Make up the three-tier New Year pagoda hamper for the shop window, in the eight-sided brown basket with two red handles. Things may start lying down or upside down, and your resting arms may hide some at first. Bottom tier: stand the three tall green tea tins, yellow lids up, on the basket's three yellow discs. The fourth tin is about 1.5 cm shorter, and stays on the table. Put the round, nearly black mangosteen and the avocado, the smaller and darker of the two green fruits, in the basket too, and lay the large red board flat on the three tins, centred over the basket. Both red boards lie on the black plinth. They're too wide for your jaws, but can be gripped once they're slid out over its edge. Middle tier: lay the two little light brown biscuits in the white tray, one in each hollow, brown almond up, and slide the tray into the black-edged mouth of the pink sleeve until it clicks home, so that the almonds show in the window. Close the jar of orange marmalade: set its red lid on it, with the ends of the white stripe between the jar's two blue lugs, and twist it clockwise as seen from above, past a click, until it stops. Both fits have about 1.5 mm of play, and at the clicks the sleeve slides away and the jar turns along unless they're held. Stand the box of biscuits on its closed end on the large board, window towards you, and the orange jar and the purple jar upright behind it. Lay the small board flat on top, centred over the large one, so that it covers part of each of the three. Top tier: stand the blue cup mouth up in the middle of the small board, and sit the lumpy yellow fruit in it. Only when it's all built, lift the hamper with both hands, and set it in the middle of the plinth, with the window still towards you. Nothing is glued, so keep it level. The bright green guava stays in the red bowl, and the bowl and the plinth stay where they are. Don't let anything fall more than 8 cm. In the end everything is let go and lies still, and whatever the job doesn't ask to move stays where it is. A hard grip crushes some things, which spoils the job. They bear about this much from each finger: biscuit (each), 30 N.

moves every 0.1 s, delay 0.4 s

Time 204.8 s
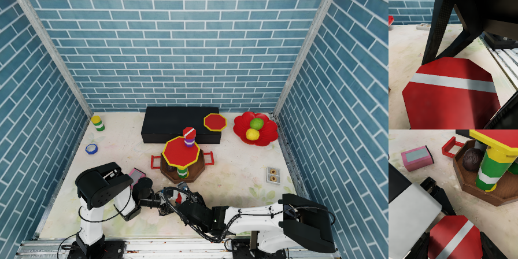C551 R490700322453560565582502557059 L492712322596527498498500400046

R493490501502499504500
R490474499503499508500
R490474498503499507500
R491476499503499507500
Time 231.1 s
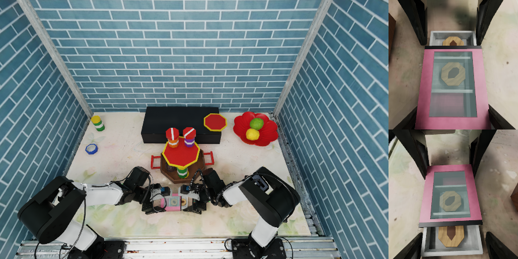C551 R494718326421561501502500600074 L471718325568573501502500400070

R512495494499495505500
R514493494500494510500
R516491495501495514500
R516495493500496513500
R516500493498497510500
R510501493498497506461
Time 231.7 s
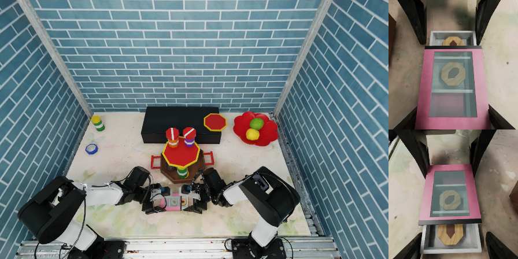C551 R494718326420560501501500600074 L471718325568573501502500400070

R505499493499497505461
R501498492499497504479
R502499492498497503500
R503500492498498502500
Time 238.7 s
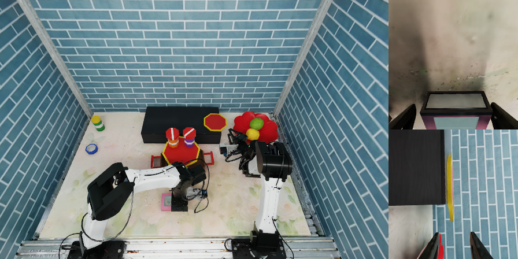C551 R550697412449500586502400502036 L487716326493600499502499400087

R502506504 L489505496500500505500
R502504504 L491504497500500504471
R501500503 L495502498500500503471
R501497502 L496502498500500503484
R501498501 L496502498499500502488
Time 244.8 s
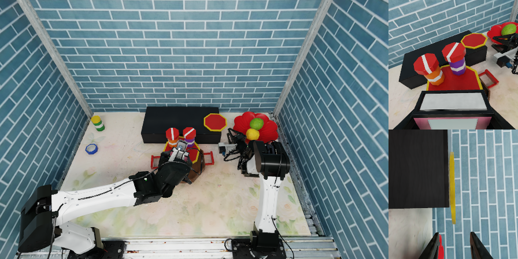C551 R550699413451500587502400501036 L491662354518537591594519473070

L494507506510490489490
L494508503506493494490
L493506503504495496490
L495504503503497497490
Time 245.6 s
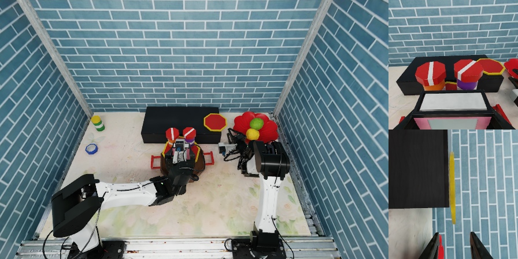C551 R550699413451500587502400501036 L492667365502515599600502497070

L497503502
L498501502
L499498501
L500497500
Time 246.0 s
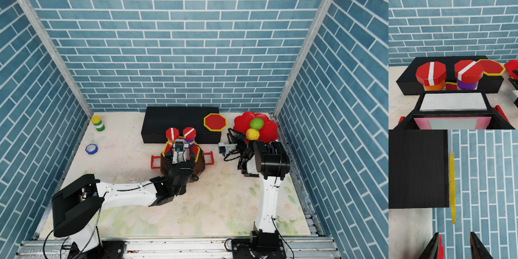C551 R550699413451500587502400501036 L492667365502514599600501498070

hold
hold
hold
hold
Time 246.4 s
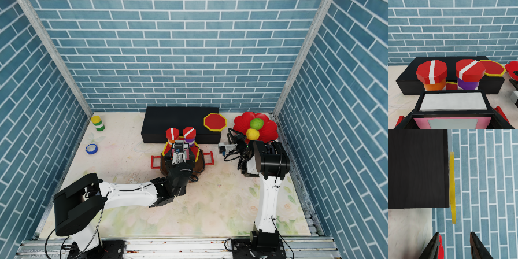C551 R550699413451500587502400501036 L492668365501512599600499499070

R495505510496500500500 L500505500
R490510520493500500500 L499509500
R486508526495500500500 L499512500
R485507525496500500500 L500514499
R489504520498501500500 L501511500
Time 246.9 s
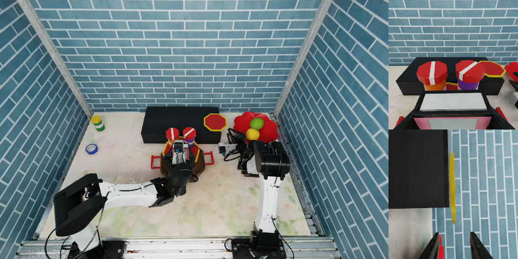C551 R550699413451500587502400501036 L492668365501512599600499499070

R492500517500501500500 L501508500
R495495513503502500500 L502503501
R496493510504501500500 L502501500
R497494506503501500500 L501502500
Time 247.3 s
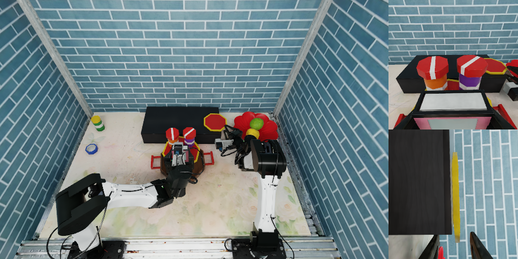C551 R546700420450503586502400504036 L491671365501513599600500499070

R498494504 L501502500
R498494503 L501502501
R498494503 L501502500
R498494503
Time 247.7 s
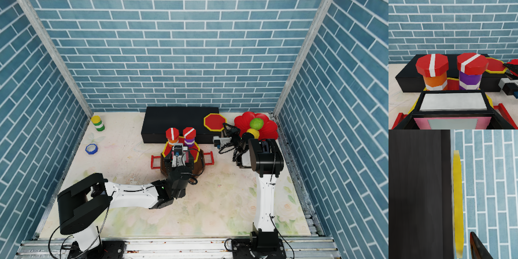C551 R544700424450502587502400504036 L491672365501512599600499499070

R498494503
R499495502502501500464
R499497501502501500464
R500497501501501500486
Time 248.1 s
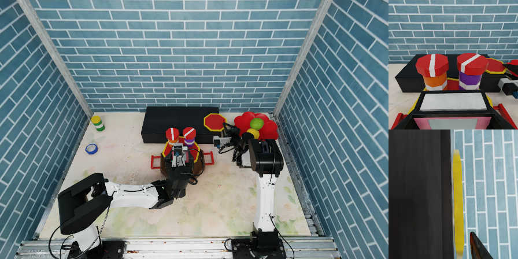C551 R544700424450502587502400503036 L491672365501512599600499499070

R500502500499500500495
R500500500500500500495
R501499500500500500495
R500494499498500500495
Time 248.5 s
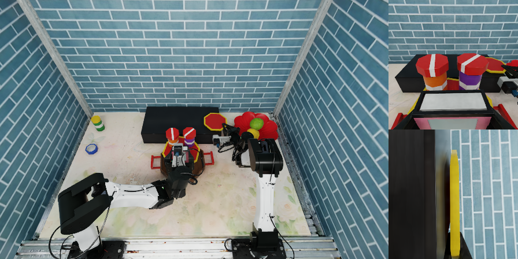C551 R544698425451500587502400501006 L491672365501512599600499499070

R500489498497500500495
R500484498
R501480499499500500495
R500479499
R500479498503500500495
R500481498503500500495
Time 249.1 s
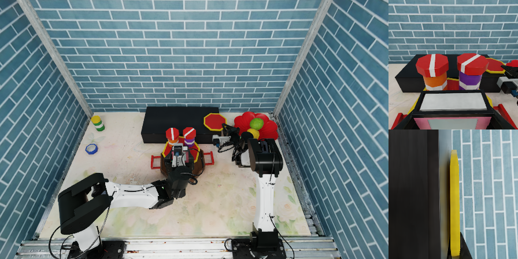C551 R544699425451501587502400502006 L491672365501512599600499499070

R500481498504500500495
R500481498504500500494
R500481498504500500495
R500481498504500500494
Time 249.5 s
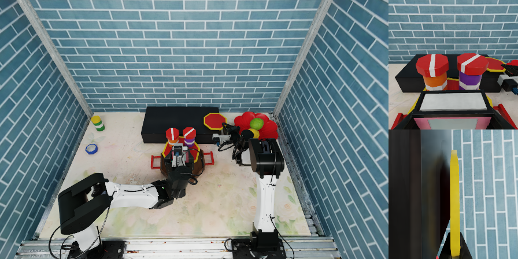C551 R544698425451503587502400505006 L491672365501512599600499499070

R500482498503500500494
R500488499
R500496499
R500503499
R501505499
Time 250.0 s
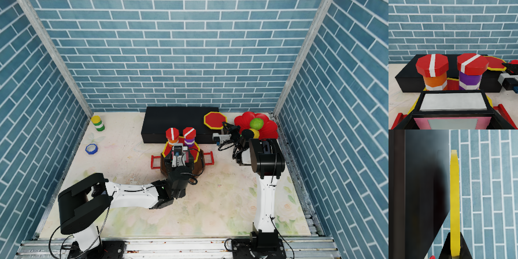C551 R544696425451502587502400503006 L491672365501512599600499499070

R500504500
R500503500
R500502501
R500502500
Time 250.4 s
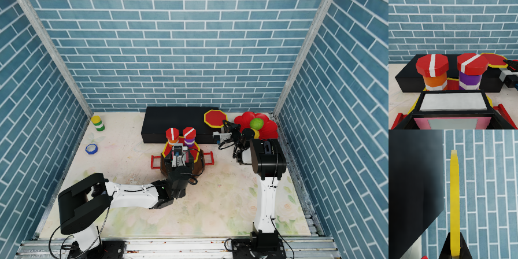C551 R544692425451500587502400501006 L491672365501512599600499499070

R500502501
R500502500
R500502501
R500502501
R500502500
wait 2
L500500500500499501523
L500501500500499501523
L500499501500499500516
L499490501502499497500
L499486501503499496500
L500486500503499496500
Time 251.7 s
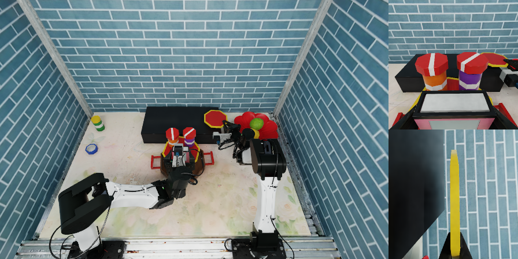C551 R544692425451500587502400501006 L491674365501513599600501499083

R496489498499496500495 L498473488504498492500
R492478495497493500494 L495461475504497489500
R488456491497491500495 L492454466502498489500
R485431488500490500495 L491457462499499492500
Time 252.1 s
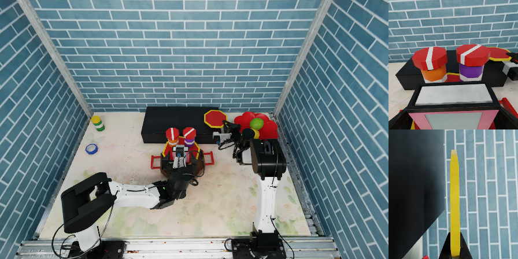C551 R544692425451500587502400501006 L491676365501515599600504499091

R484414483502492500494 L481463476493503498500
R483414479501494500495 L474468489489506503500
R472427468501494500494 L458472500487508507492
R463440458500494500494 L447476507486508509492
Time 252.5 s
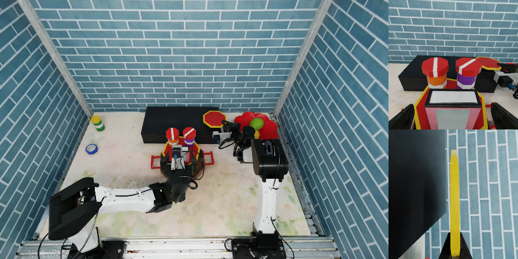C551 R542688424448504585502400506006 L491665358502511599600494499091

R454463447499494500494 L437486511487508510495
R451483440498495500494 L436494512487509510500
R451497439497496499494 L438499512488510509500
R452501440498497499495 L440504511489510509500
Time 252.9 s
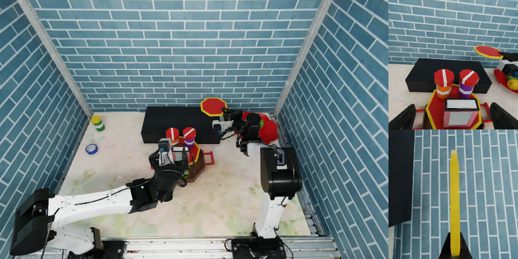C551 R536660417443499582502400500006 L482650354507517598599490495086

R453492441503496501494 L446503511490510508500
R455483441507495503495 L451500511492510507500
R466494455507495502494 L457505513491511506500
R476507469506496502495 L460506516491511506500
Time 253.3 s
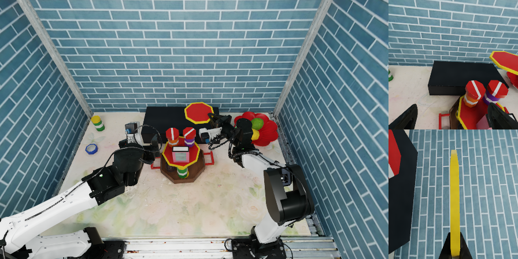C551 R518654397435500576502400502006 L457640360506524597599491496083

R491519486502499500495 L460506516493511505500
R500526495500501499495 L460505515494511504500
R502516500 L456504519496510505500
R501505500 L453500523498510505500
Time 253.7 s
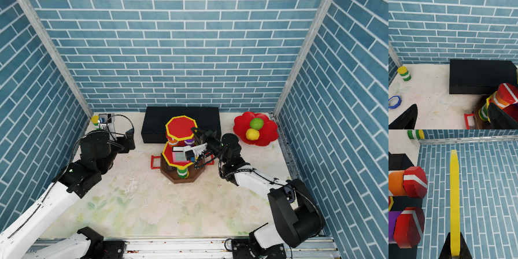C551 R502654379428500570502400502006 L437640365504531595600495498083

R501494500504500501494 L447507526498508505500
R501492499504500501494 L442514527497507505500
R501493499503500501494 L442532526496506505500
R501495499 L443544526495505505500
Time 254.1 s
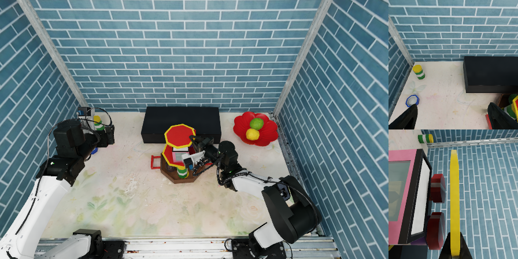C551 R500663376428503569500400505006 L415641372501538592600498499083

R501496499 L452553523496504504500
R500498499 L458559522497503504500
L463568518495500504500
L463575515494497505500
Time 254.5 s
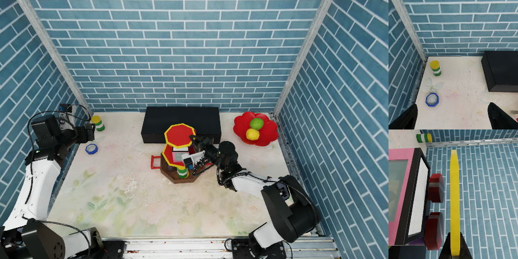C551 R500662376428502569501400503006 L391650379497546589600501503083

L467571518494498505500
L469565520495499505500
L480562516494499501500
L489562509492499498500
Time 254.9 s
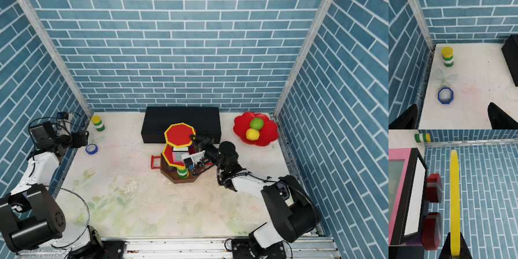C551 R500662376428500569501400502006 L376671385495554584600502505083

L497553504492499497500
L501547501492500496500
L502529501495500498500
L501514501
